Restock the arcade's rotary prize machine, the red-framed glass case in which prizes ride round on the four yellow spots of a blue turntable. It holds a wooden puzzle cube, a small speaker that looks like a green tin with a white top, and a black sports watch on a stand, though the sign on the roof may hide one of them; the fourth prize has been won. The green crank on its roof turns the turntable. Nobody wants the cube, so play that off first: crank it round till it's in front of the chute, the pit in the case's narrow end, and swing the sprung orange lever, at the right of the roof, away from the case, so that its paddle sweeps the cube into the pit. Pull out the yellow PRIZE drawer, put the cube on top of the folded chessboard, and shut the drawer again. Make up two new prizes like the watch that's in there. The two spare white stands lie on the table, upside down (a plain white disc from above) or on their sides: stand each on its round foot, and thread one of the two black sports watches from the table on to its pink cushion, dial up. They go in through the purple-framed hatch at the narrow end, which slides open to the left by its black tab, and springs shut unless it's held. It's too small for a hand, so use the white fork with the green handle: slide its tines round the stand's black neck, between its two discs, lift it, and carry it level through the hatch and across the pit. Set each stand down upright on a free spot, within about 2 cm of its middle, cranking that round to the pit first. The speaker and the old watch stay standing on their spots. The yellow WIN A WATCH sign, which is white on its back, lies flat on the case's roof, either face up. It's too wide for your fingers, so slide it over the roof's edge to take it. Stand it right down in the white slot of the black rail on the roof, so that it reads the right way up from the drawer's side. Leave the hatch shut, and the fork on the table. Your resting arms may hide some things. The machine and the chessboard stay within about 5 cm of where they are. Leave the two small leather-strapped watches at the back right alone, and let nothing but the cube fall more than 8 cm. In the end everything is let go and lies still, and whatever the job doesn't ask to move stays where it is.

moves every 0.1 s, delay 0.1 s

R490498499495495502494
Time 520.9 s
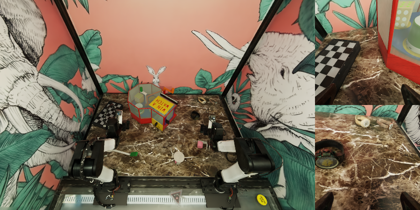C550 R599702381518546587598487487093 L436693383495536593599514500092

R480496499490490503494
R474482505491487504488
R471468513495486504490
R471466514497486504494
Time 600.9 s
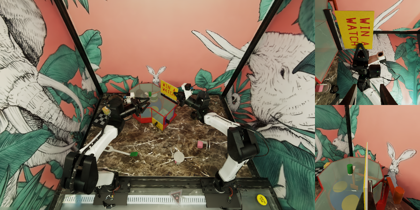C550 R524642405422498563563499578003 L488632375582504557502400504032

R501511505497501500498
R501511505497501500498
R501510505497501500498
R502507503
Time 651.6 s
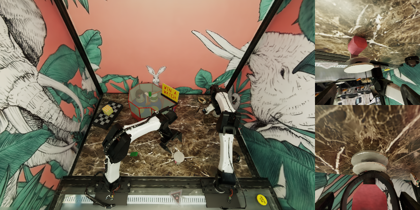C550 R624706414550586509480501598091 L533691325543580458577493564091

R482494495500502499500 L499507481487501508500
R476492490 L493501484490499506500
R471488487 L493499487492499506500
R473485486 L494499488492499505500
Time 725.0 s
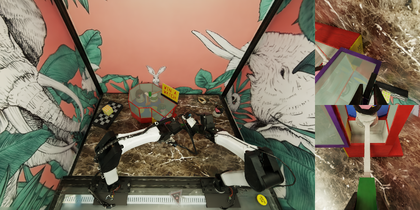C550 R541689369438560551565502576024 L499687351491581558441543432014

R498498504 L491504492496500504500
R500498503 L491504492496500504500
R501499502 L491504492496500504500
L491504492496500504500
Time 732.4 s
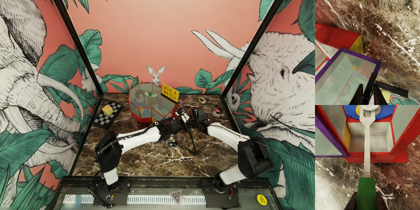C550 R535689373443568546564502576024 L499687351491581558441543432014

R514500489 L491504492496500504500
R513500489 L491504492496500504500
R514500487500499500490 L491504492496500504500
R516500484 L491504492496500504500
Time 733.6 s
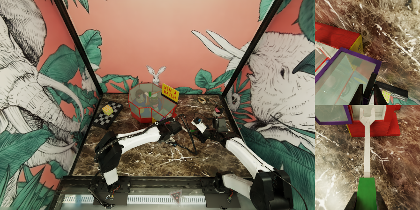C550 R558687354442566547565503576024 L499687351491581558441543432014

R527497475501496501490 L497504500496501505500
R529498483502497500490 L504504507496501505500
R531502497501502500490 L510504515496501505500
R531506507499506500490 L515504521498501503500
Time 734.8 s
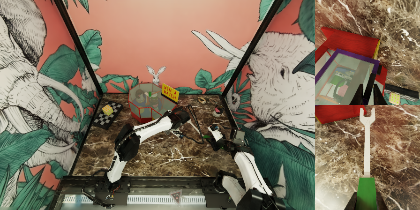C550 R583693349464566566588501548024 L511687365487583554439536429014

R530510507501533500490 L515502518502501499500
R530509507501533500490 L510502513
R530507507502533500490 L507502510
R531505508503534500490 L506503508502501499518
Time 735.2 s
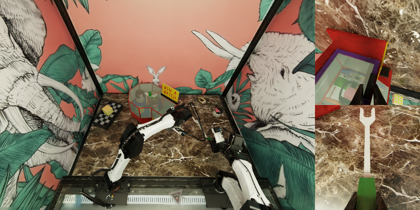C550 R590699347483568572598501522024 L514687368486583554439536429014

R532504508504534499490 L506502508502501498518
R532503508505535499490 L507500508503501498511
R533502508506535499490 L509492508505502496500
R530500509508533499490 L509490507506501496500
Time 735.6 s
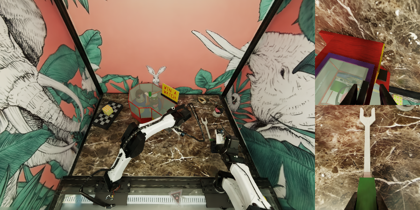C550 R597704346503569573600501495024 L513690368485585551438532428031

R527498511509531499490 L509490506505501496500
R523498514508525499490 L507491504504501496500
R521499517507521500490 L505491503504500497500
R520499518506516499490 L502482492502499499500
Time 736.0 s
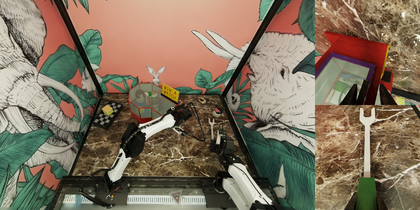C550 R601707347517568571597502475024 L514690369487584553439535429031

R518496520506511498490 L501473482499498500500
R516494518505508498490 L503462481499495494500
R515494516503507498490 L507456480499493489500
R512493512503506498490 L506457487499489483500
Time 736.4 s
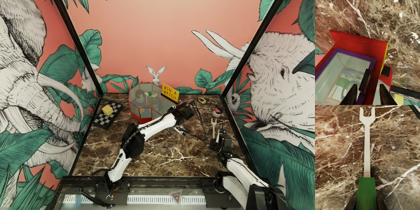C550 R604709350521568570595502470024 L516682366489585552442537427031

R509493510503505498490 L504455494499486478500
R508492507503505498490 L504453499499485474495
R508493507502505498490 L505453502500484471495
R508493507502505498490 L502456507500484470495
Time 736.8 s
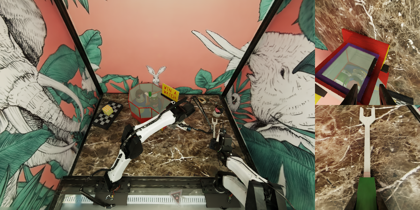C550 R604709350521568570595502469024 L519673364499586550457545422027

R508492507502505498490 L500459510500484470500
R507493506502504498490 L499462513500484469500
R506493505503503498490 L499464516501484468500
R504494504503502499490 L495468518501485467500
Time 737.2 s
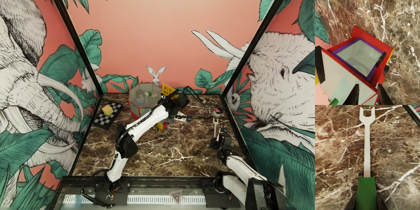C550 R606709351524568570594501466024 L517664369513585550484552416026

R502494504 L491473519500485468500
R501494504 L490477521500485468494
R500495504 L491477523501485467494
R500497503 L490479523501486467494
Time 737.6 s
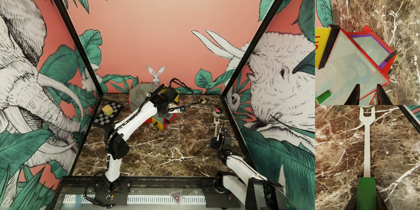C550 R606708352525566570594501465024 L511662373523583551507550414020

R500498501 L490477524502487467500
R499500500 L489476526503487467500
L488476527503487467500
L487477527503487467500
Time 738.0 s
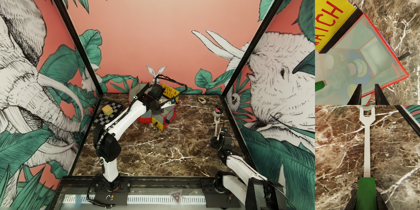C550 R606707352525566571594501465024 L502661381535577554536542417018

L486476528504487468500
L485476528504487468495
L485475528505488468495
L483475529505488468500
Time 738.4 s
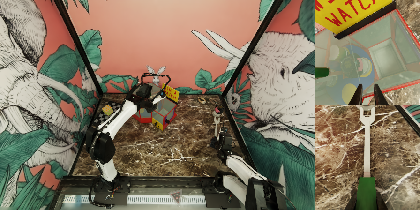C550 R606707352525566571594501465024 L495661388543570558555531422014

L483474528506488468500
L492473521506492475500
L494473518507493478500
L494473517507494480500
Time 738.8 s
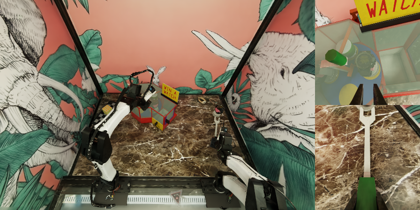C550 R606707352525566571594501465024 L488661395548561563570517431014

L490477516506494481500
L490479514506495484500
L493479512506496487500
L497480508506498489500
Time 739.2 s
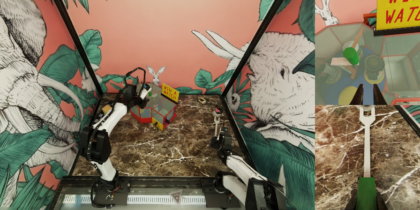C550 R606707352525566571594502465024 L484661399550555567577507436014

L497481507505498490500
L495484507505498491500
L495484507505497492500
L495485507505498493500
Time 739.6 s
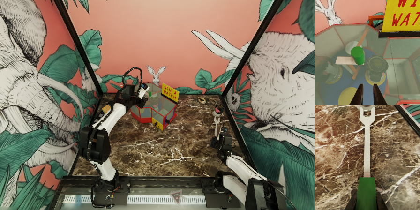C550 R607707352525566571594502465024 L482661400550553568579504438014

L495485507505498493500
L497484506505499494500
L499485505505499494500
L502485503505500495500
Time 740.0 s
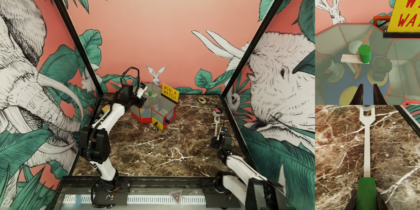C550 R607707352525566571594502465024 L481661401550552569580501440014

L502485503505500496500
L502485503505501496500
L502484503505501496500
L501485503505501496500
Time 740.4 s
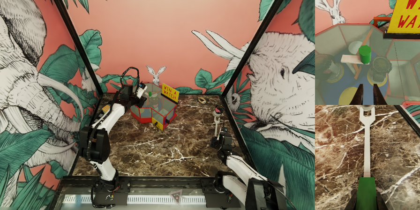C550 R607707352525566571594502465024 L481660401551551569580501440014

L500488502504500497500
L500491501503500499500
L500495500
hold
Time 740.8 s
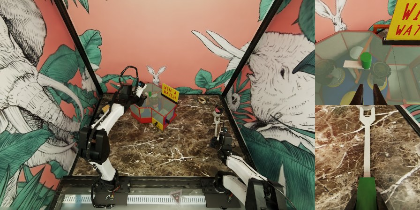C550 R606707352525566571594501465024 L481657402552547571580501440014

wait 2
R500500501 L505505507
R499500503499500500490 L509508514500498501500
R498500504 L513512520
R498500505498499500490 L515516526
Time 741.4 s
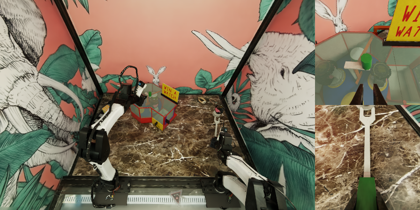C550 R606708352525566570594501465024 L482657404552547572581501441014

R500497508 L513517524499497501500
R501494511 L509515522499495501500
R502491514500499500490 L504509520500491501500
R503491515 L502506520500487501500
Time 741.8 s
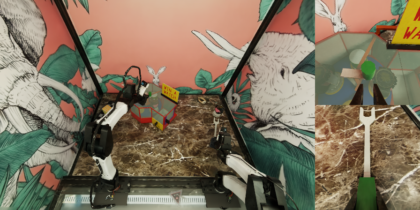C550 R606709353525568569594501465024 L484661409550548572582501443014

R503491515 L503505519500482501500
R504491515500499500490 L504507518499478501500
R503490516 L504508519499474501500
R503488518 L503508521499471501500
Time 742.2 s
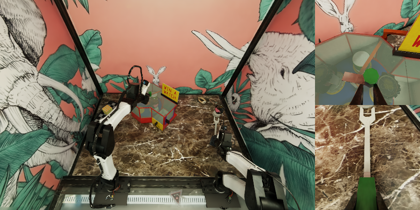C550 R607708355524569568594502465024 L487661411539548579590500456014

R504489518503499499490 L498508524499469502500
R505490519504499499490 L496509524499468502500
R505494518504499498490 L492510523499467502500
R505495519504498498490 L489510521499467502500
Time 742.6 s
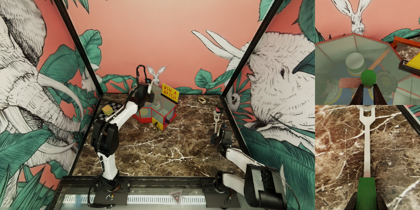C550 R608708359525568569593502464024 L490661417516549586598500482014

R504497518503498498490 L487510519499467503500
R504498518503498498490 L486510518499468503500
R504497519502498498490 L485511516499470503500
R505496520 L484511514499471503500
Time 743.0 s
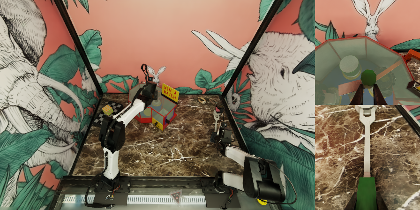C550 R610709363525567570594502465024 L490661422495549587600500506014

R505495519 L487509512500476503500
R504495518 L489508511500481502500
R503495516 L492507510501485502500
R503495513 L494507508501489502500
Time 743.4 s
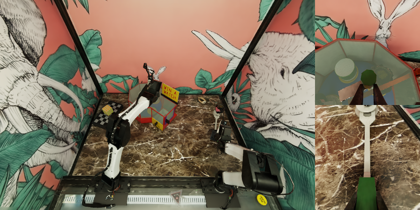C550 R611709366525567570594502465024 L489661425483549585598499520014

R503495513 L495507506501491503500
R504495514 L496507505501493503500
R504495516 L495507504500494503500
R503495514 L495507504500495504500
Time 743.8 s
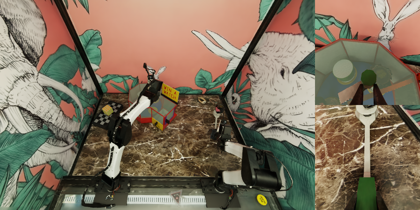C550 R611709368525567570594502465024 L488661426480549585597498523014

R502496511 L496507504500495504500
R501496508 L496507504500496503500
R502495508 L497506503500497502500
R501495508 L498506501
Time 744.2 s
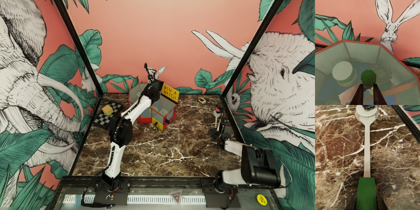C550 R612709369525567570594502465024 L488661427476547585596500527014

R501496508 L499506500
R501496506 L500506500
R500498504 L500506499
R500499502 L500506499
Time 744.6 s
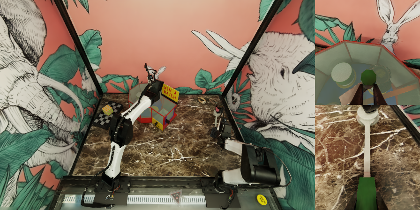C550 R612708370525566571594501466024 L487661427475547585596500528014

L500506499
L500506499
L500506499
L501506499
L500506499
L501505499
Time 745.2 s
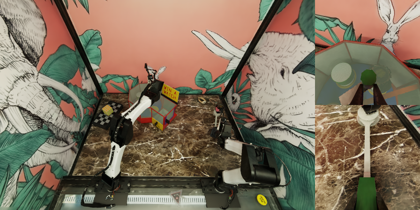C550 R612708370525566571594501466024 L487663427475548584596501528014

L500502499
L500495499
L500493499
L501493499
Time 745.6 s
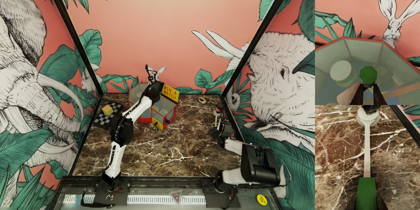C550 R612708370525566571594501466024 L487664427475549584596502528014

L502488487500500500500
L503483474499500501500
L509479462498502504500
L514474455497504507500
L515471465500504506500
L519472468500506508500
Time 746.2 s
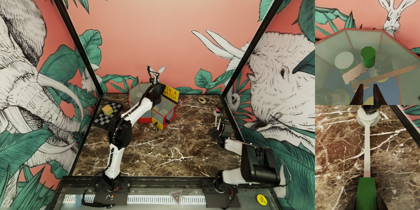C550 R612708370525566571594501466024 L492662416477552582597507523014

L519479469499507511500
L520484468497508513500
L525484466497511514500
L528481465497512515500
